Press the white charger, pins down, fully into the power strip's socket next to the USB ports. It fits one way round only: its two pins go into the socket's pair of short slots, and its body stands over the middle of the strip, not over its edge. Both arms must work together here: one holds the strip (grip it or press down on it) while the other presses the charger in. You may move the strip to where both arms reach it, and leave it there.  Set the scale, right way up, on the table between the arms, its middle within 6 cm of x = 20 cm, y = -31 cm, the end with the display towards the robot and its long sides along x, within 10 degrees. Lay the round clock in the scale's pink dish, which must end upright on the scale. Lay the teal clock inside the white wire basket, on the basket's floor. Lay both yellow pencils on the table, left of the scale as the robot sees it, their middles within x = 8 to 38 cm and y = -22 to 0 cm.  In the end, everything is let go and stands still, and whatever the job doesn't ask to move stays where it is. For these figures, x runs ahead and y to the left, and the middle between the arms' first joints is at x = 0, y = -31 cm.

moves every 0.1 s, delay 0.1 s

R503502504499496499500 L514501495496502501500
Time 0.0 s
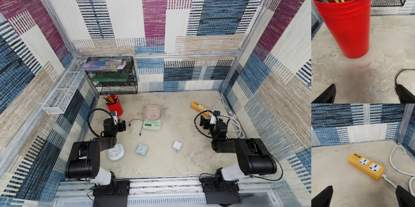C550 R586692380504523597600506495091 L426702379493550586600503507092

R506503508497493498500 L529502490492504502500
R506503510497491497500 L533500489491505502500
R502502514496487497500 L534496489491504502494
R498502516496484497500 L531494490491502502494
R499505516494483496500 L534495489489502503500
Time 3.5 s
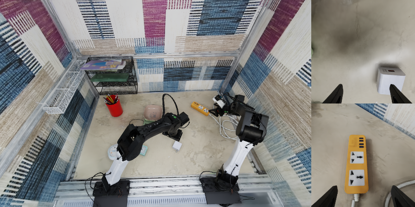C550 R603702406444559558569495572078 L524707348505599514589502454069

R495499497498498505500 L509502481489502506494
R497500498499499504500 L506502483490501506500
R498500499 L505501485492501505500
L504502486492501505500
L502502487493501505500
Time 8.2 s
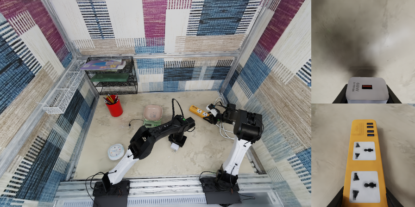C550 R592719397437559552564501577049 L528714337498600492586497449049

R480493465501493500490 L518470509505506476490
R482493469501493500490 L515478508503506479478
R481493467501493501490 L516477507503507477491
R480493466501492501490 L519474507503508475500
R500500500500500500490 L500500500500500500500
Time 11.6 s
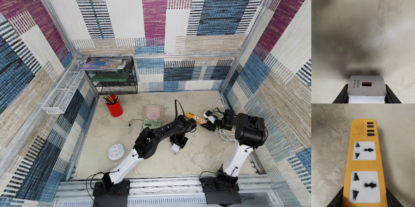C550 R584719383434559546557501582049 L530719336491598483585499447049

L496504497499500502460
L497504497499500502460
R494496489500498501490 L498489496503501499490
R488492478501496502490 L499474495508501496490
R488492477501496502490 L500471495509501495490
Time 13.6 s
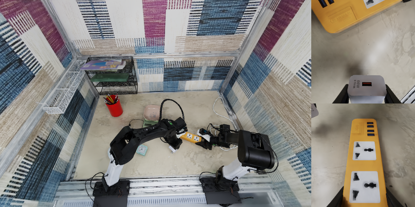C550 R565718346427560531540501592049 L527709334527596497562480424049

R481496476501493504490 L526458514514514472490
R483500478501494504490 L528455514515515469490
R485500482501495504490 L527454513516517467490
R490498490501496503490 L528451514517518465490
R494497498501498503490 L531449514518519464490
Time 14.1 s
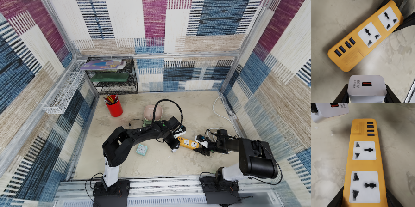C550 R559719336424560527534501594049 L528707334546589496546472416049

R496496500 L531448513518520463490
R496496500 L531447513518521463490
R496496500 L529446512519521462490
R496497500 L529446512519521462490
R496497500 L529446510520521462490
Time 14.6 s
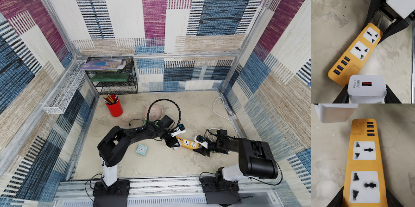C550 R559719336424559527534500594049 L531704336567573491522469408049

R497497500 L530447511520521462490
R498497500 L529452510520521463490
R499498500 L527459509519521464490
L525465508518521465490
L524466506518521466490
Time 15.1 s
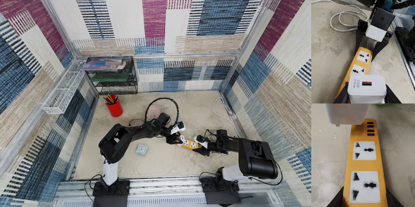C550 R558718336423557527533500595049 L537698339585550483494476403049

L524465506519521465490
L524467503518517470490
L524468502517513475490
L523470503516508480490
L523472507517504482490
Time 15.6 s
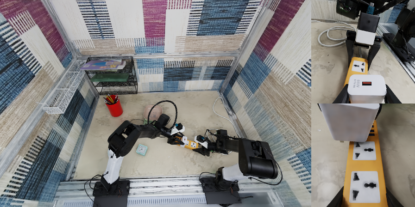C550 R558718336423558527533500594049 L541701338589532468473481406049

R498499499 L523473509517502484490
R497499499 L523474509517501486490
R497499498 L521476510515500487490
R497498498 L522477510515500487490
R497497498 L523478510515500487490
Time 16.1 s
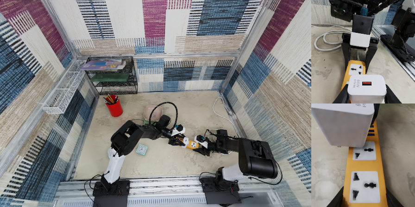C550 R559719337424559527534500594049 L543702337590526464468483407049

R496497499 L522477511516499488490
R496497498 L522477510516499489490
R495497498 L521477510516498489490
R495497498 L521477510516498489490
R495497498 L521477510516498490490
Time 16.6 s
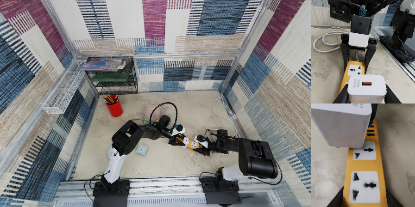C550 R559719337424559528535501594049 L543702337590525464467483407049

R495497498 L521477510517498489490
R495497498 L521477510517498489490
R495497498 L521477509517498489490
R495497498 L521477509517498489490
R495497498 L521477509517498489490
R495497498 L521477509517498489490
R495497498 L521477509517498489490
R495497498 L521477509517498489490
R500500500500500500490 L500500500500500500490
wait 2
L503498500
L504495501503500498490
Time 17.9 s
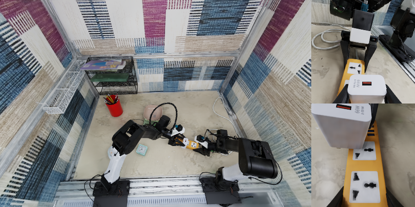C550 R559719336424559527534501594049 L543703337589526463468480408049

L503495501503500498490
L503490500505500496490
L502485500508500494490
L502481499510500492490
L502476498511501490490
L503471499512501489490
L504467500513501488490
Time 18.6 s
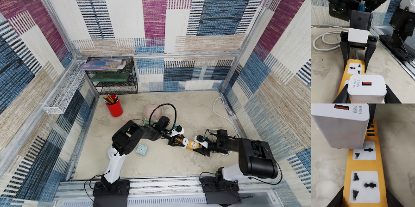C550 R559719336424559527534501594049 L542704336590525464467484407049

L508467504512501489490
L512467509512502489490
L516467512512502489490
L518467515512502489490
L518470514512502489490
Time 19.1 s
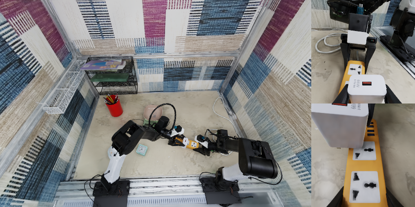C550 R559718337424559528535500594049 L543702337591523465467487406049

R498501496 L517476513512501490490
R497502494 L517477513512501489490
R497501494 L518476513513501489490
R496501494 L518478512513501489490
R496501494 L518481512514500489490
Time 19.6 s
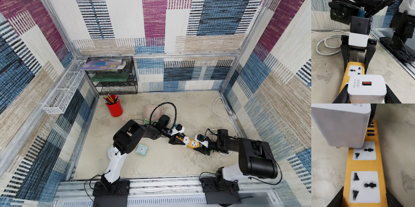C550 R560718338425560530536499593049 L544702338590522463465486407049

R496500494 L518481512514499490490
R496501494 L518481511515498490490
R496501494 L518481511515498491490
R496501494 L518481511515498491490
R496500494 L518481511515498491490
R496500494 L518481511515498491490
R496500494 L518481511515498491490
R496501494 L518481511515498491490
R496500494 L518481511515498491490
R496501494 L518481511515498491490
R496500494 L518481511515498491490
R496501494 L518481511515498491490
R496500494 L518481511515498491490
R496500494 L518481511515498491490
R496500494 L500500500500500500490
R496500494
R496501494
R496500494
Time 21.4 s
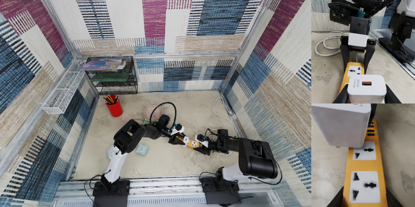C550 R560718338425560529536499593049 L544702338590520461463486408049

R497500495
R497500496 L502500501
R498500496 L502500501
R498500496 L502500502
R498500497 L501492500504499498490
R498500497 L501485499506499497490
R498500497 L500478497508499496490
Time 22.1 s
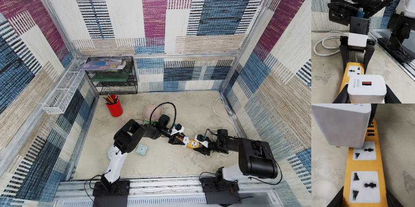C550 R560718338425560529535500594049 L543702338590520460463485408049

R499500497 L500472497510499495490
L501465499513499494490
L502458500514499492490
R502500502 L506457506514500491490
R502501502 L510459511513500490490
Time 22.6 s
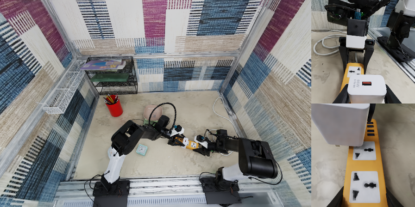C550 R558718335423558525533503594049 L543699337590523464466490407049

R505501506502502498490 L513466513510502491490
R506501509502502497490 L515470514508503492490
R506501509503502497490 L512476509506503493490
R506501508502502497490 L509487506503503496490
R505501507502502497490 L507493503501504497490
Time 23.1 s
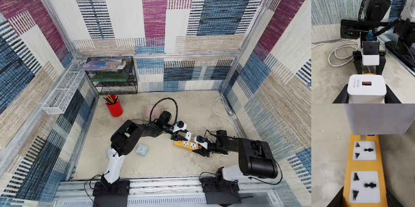C550 R558718335422558525532503595049 L547694342592521467467499406049

R504501506501502497490 L508492505501504497490
R504502505501502497490 L506488504502504496490
R504502504 L503488502502504496490
R503501503 L502491500502504496490
R502500501 L502493500502504496490
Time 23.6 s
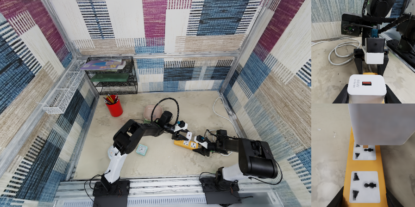C550 R558718336423558527533501594049 L549696343592522467467498406049

L502493500502503496490
L502489500502503495490
L502485500503503494490
L502484500503504494490
L501485499503504495490
